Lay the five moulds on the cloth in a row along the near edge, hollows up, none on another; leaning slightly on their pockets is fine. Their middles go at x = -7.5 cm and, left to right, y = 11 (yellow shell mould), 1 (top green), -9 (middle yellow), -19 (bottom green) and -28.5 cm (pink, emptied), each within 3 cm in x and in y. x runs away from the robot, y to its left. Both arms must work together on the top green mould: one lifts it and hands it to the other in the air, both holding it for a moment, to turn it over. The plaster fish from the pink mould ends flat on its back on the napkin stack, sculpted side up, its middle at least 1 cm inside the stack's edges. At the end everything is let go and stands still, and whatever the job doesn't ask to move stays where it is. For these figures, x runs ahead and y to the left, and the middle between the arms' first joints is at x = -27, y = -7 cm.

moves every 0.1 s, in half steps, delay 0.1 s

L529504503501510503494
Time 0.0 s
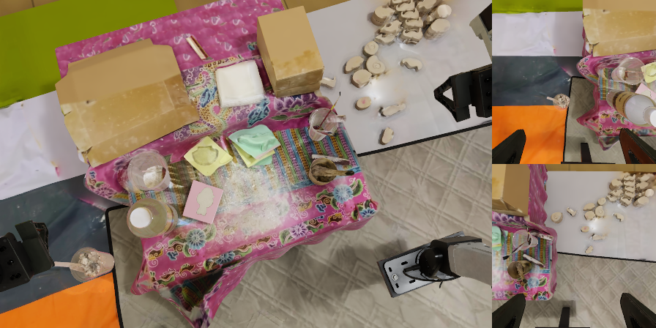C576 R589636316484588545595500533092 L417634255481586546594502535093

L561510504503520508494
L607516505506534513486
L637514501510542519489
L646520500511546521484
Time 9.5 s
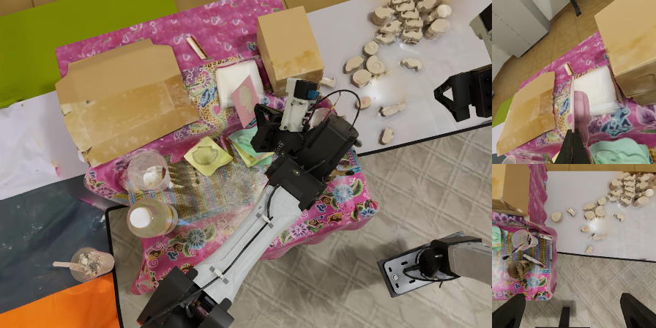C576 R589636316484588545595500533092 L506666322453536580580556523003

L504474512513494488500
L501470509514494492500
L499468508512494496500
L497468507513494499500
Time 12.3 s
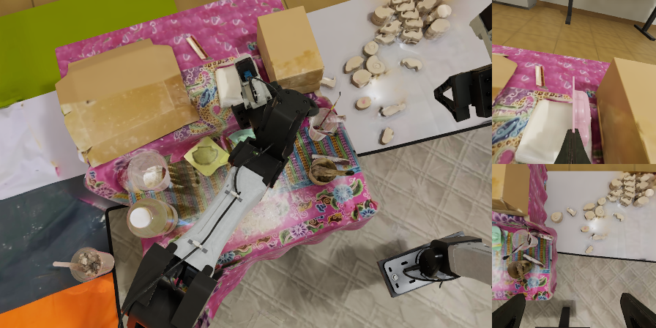C576 R589636316484588545595500533092 L500670338474534590591477535002

L481514482520510414498
L485516479520512414498
L491514479518512425498
L495510481513512439498
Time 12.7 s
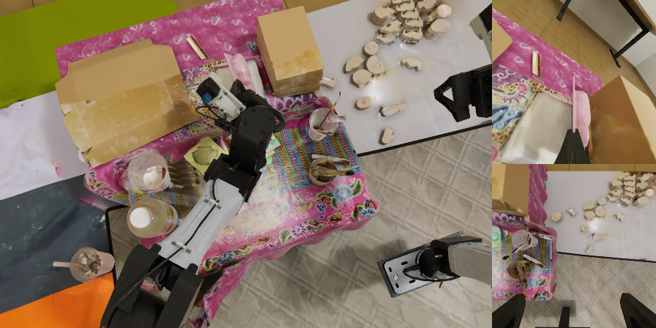C576 R589636316484588545595500533092 L496672338486528595575440529002

L502502484504512461498
L506496485500512477498
L508490484500512489498
L508490484500512494498
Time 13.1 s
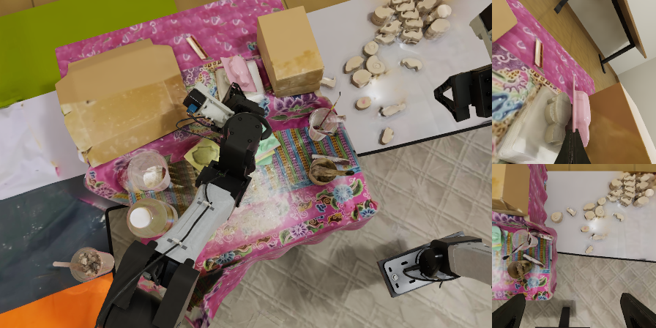C576 R589636316484588545595500533092 L495675337492524597558422524002

L508490486500512496498
L506490485499510497498
L504492489501508498498
L502496494
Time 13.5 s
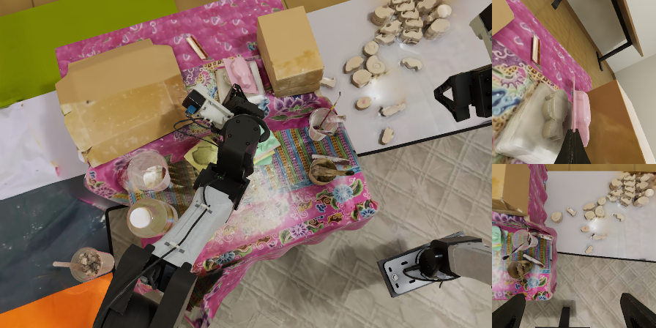C576 R589636316484588545595500533092 L495674336496525597557421522002

hold
L498496499
L496496500
L496496500
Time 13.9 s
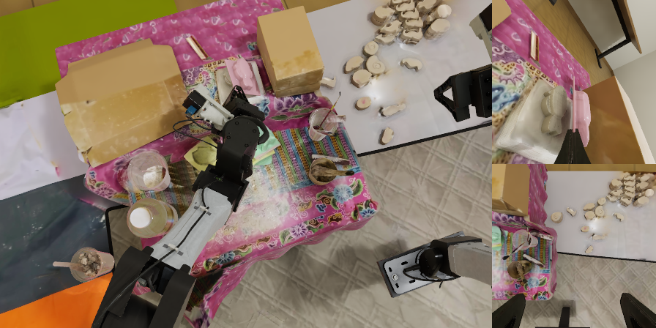C576 R589636316484588545595500533092 L496674335498525597557421521002

L496496500
L496496500
L497498501
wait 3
L502472501499500504498
L506446502498500506498
L517424483497506520498
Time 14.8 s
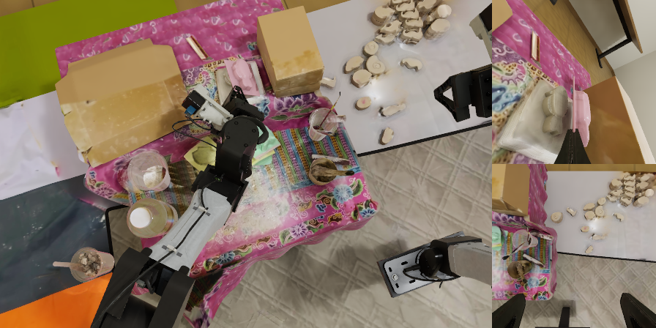C576 R589636316484588545595500533092 L496674335498527596558422523003

L530414467500512532498
L542434435500520549498
L556464410497528563498
L558508389489532577498
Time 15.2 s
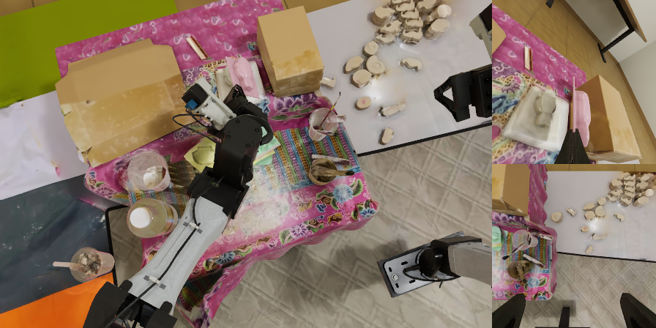C576 R589636316484588545595500533092 L498662328500528596571432520003

L552532387487532585498
L548534388488530587498
L548524388490530586498
L546518387490530586498
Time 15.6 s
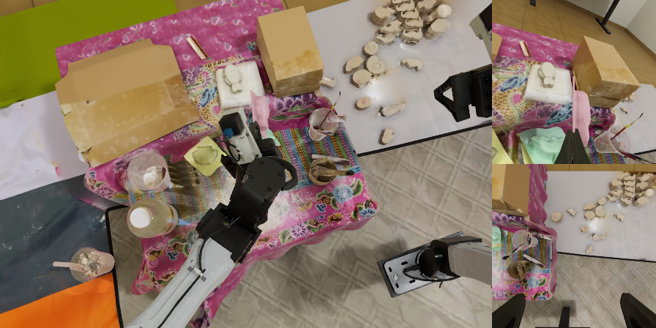C576 R589636316484588545595500533092 L506665309505536593594466508003

L541518387491530584498
L539518393494530583498
L538520395495530584498
L542524407501534582498
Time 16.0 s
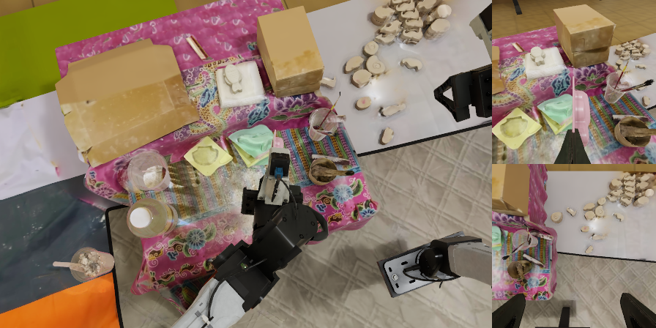C576 R589636316484588545595500533092 L514668290506545589599508489003

L544526418507538578498
L545530438512544573498
L549534450517550573498
L554538459519556572498
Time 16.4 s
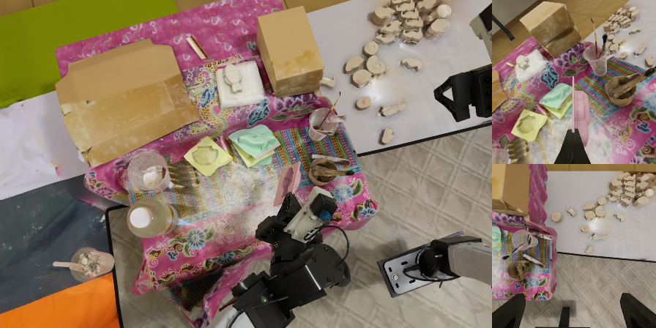C576 R589636316484588545595500533092 L523671277511544589586541469003

L557548462519560574498
L562560462515562577498
L569570460515566579498
L575574456514568576498
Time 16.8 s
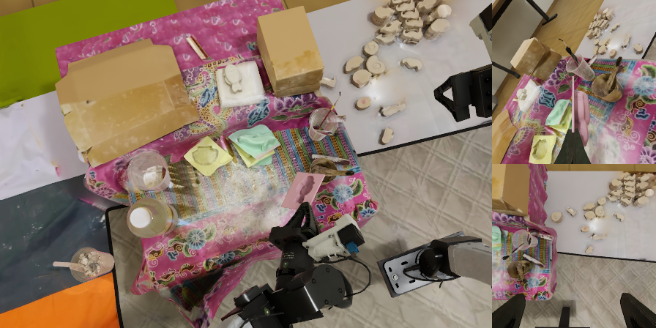C576 R589636316484588545595500533092 L531673273524537590559567456003

L576574454514570574498
L577574455514570574498
L578574453515572572498
L581578467518566565498
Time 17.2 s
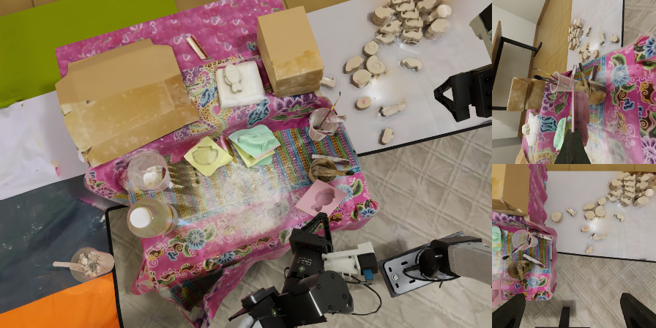C576 R589636316484588545595500533092 L540680269538540583519585450003

L587576484520562553498
L585576507522548538498
L582568525520536525498
L571560534518526515498
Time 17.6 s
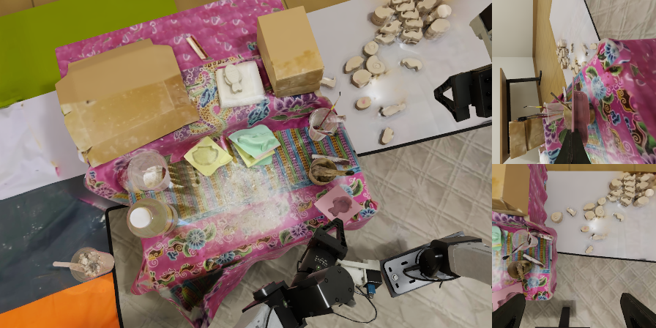C576 R589636316484588545595500533092 L550690268550542576486590460003

L557558541515520512498
L539552528509514510498
L527550513503510508498
L521542502500506504498
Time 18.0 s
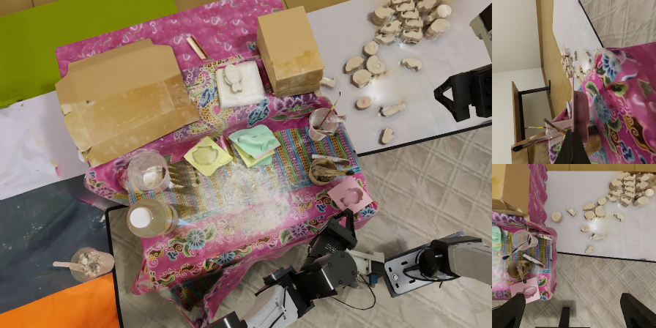C576 R589636316484588545595500533092 L557697273554538575478593469003

L519536501
L517530500
L515524499
L515520499
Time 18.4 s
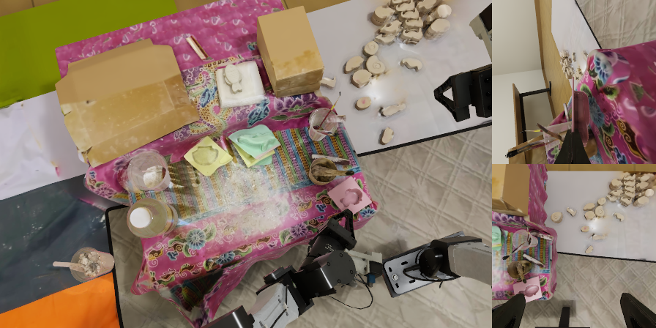C576 R589636316484588545595500533092 L557699274555537575477593470003

L515520499
L515520499
L515520499
L513518499
L510510497
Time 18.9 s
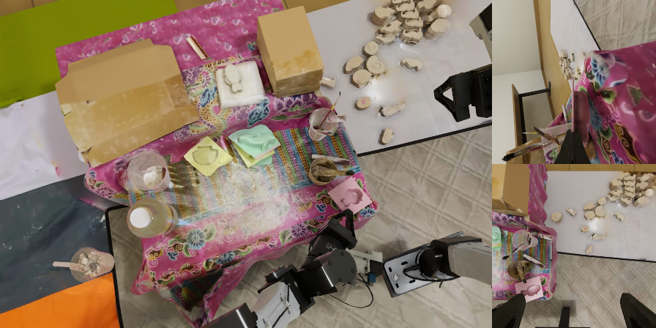C576 R589636316484588545595500533092 L558701274555538575477593470003

L506508496
L504508495
L504508495
L501508496
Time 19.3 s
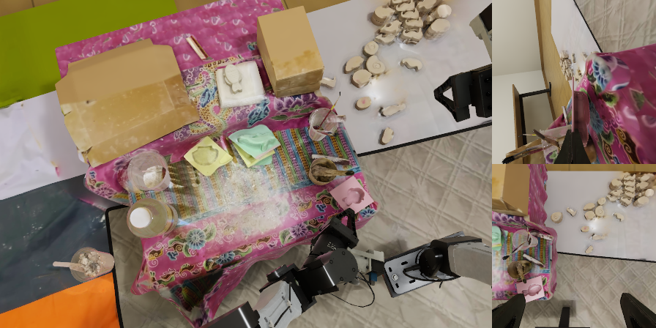C576 R589636316484588545595500533092 L559701274555537575477593470003

L500508496
L499508497
L499508497
L499508497
L499506497
L499506497
L499506497
L498506499
L498506499
L499506497
R472504494500496500500 L499512497497502501514
R447508488499494502500 L499516497497502501505
R404516476499490504500 L498520499499500502507
R379516468500490504500 L499504502
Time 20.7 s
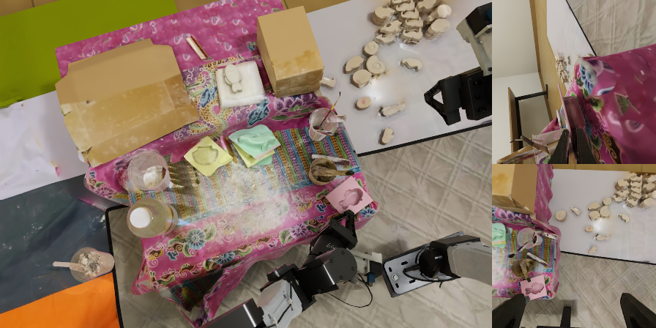C576 R583638315482589543593501538092 L559705273556540572475591468009

R364518463500490504500 L499506504503498497512
R364518463500494506500 L497498507506496496509
R368534470500496506500 L497490507506496496505
R367552479497498503500 L495488507505496498500
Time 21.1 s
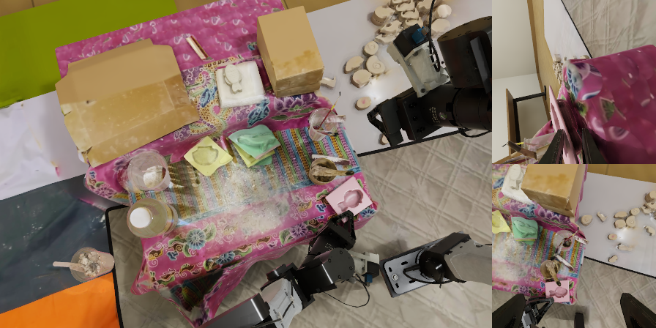C576 R558640309473587540586503551092 L559709273556541572475591468020

R375576484495498502500 L484482492505496498500
R381588491497496503500 L471476474505496498500
R397606499496496500500 L450462463498492493500
R409618503496494499500 L436442456492490486500
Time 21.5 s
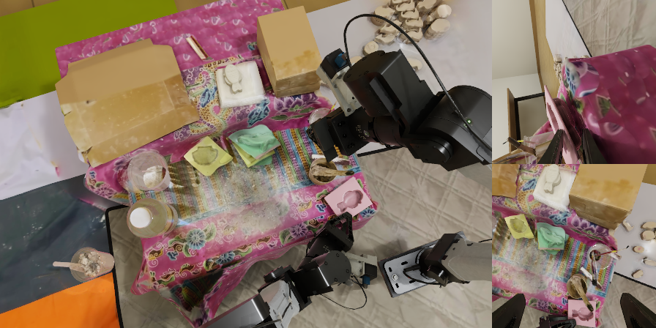C576 R535652306467587538582506557092 L557709271557540572476591468021

R424632509496492499500 L412406462479482466500
R433640513496490499500 L399368472468474445500
R439642513494490498500 L395340479462470427500
R439644509494486498500 L385336488458464420500
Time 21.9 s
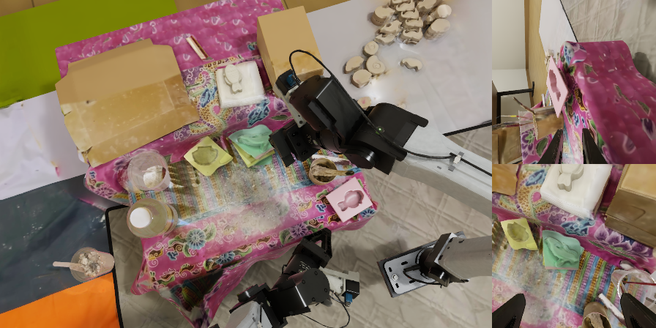C576 R521673310464586537579508560092 L543700262557546568487587453021

R448622501495486496500 L372360483454464420516
R460598498495486496500 L367376477454464420516
R475554493496490499500 L363390473454464420525
R487524491498492499500 L360400469456466421518
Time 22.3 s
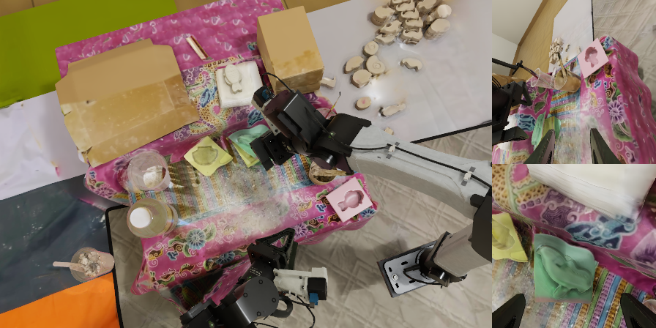C576 R513692313463587533577508563092 L521681258559543568526570433041

R493508491498494499500 L358404469456466419525
R492506493 L361408466458468420518
R492506493 L375414463461474423523
R492506493 L388418461465478429515
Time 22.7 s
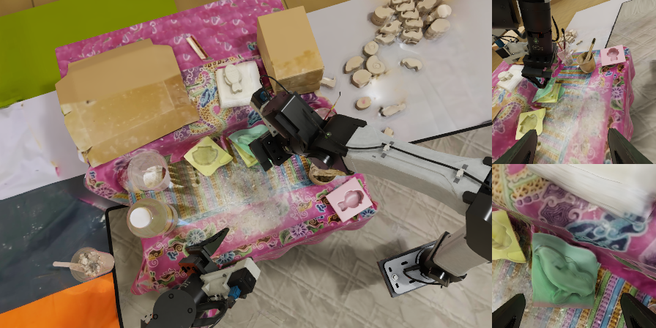C576 R513694313463587533576508564092 L498670254557541571559539430070

R492506493 L423420466478488440514
R495504496 L453414471493498452507
L487430478505508470500
L503446482510510485500
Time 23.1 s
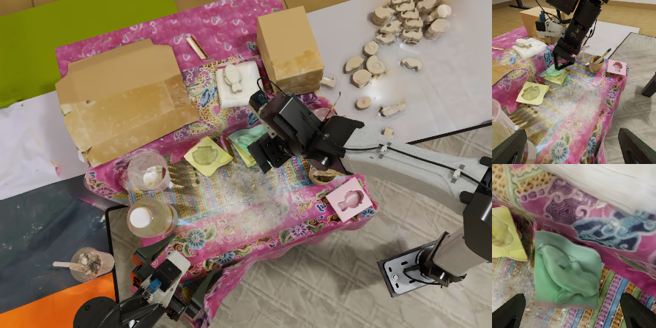C576 R512694312463587532575508565092 L479662250558538572578500438091

L508458486513508494500
L500464494515502499500
L496466500517498500500
L493468502516496502500
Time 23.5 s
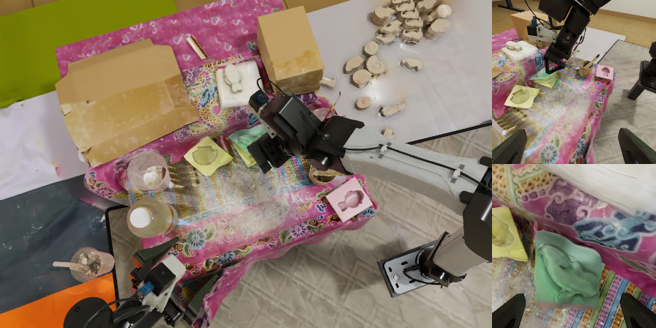C576 R512694312463587532575508566092 L480660248564535569575494434091

L493474502514496503500
L493482502510496502500
L494492504506496502500
L497496503
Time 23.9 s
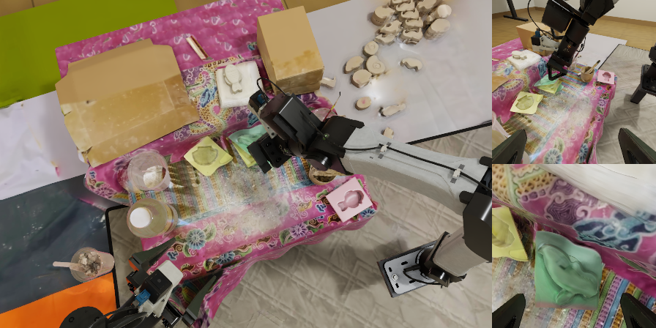C576 R512694312463587532575508566092 L480657248563531571575498434091

hold
hold
hold
hold
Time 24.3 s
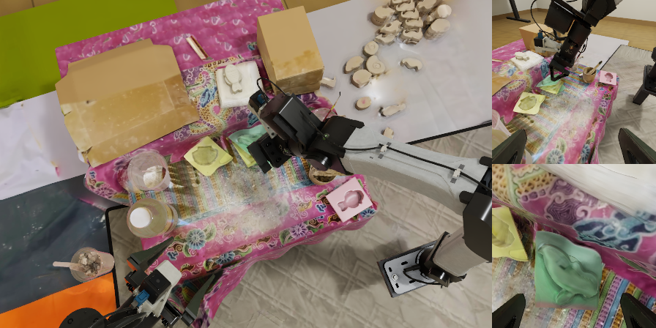C576 R512694312463587532575508566092 L479656248562531572576499435091

hold
hold
hold
R492510499500498500500
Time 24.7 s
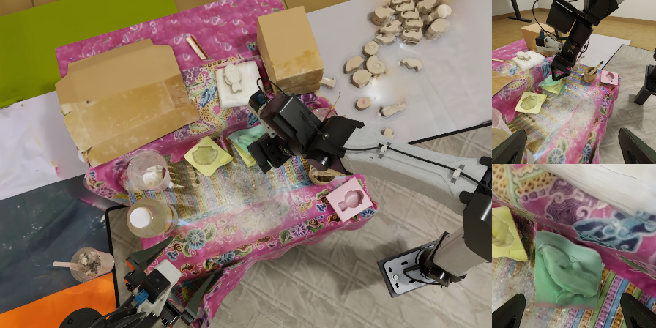C576 R512694312463587532575508566092 L479656249561531573577499436091

R483518500500496500500
R480532503
R478536507
R480528507
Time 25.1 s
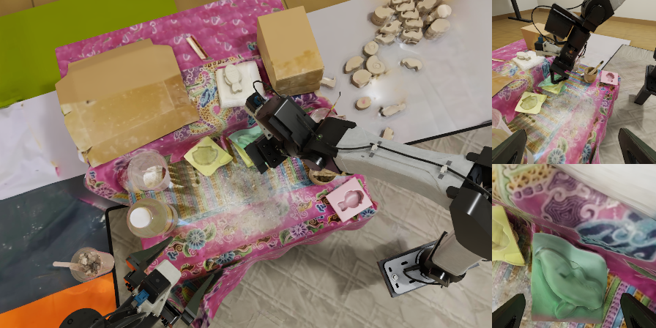C576 R510699313463587531575508566092 L479656249561531572576499436091

R484518507
R485504505
R485498505
R487494506
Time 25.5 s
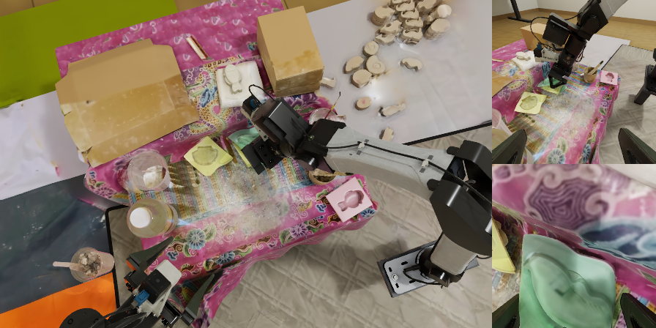C576 R509704313463588530575508566092 L479656249561531572576499435091

R487490506
R488488504
R487486506
R488486504
R488486504
R488488504
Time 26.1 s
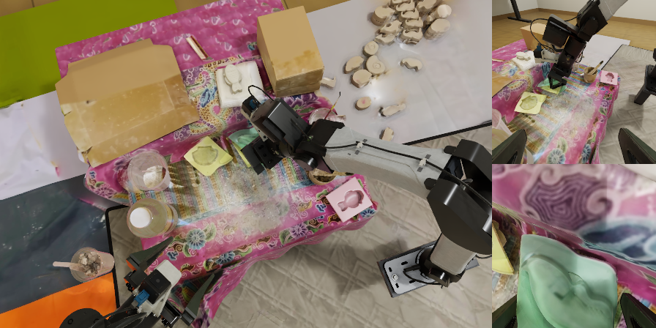C576 R509704313464588530574508566092 L479656249561531572576499435091

R490490503
R496494500
hold
hold
